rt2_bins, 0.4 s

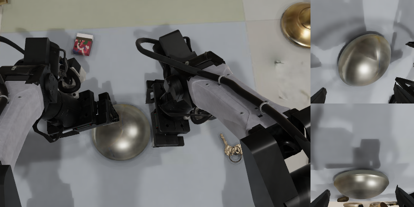R 248 -2 50, -6 38 -92, -99 -13 1, 92. L 240 119 70, 5 -43 -90, 12 -89 43, 92. Camera -9 -3 847, 35 0 -94, -1 -100 0

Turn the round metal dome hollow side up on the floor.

0 126 131 115 128 129 128 0 124 125 115 128 129 128 0
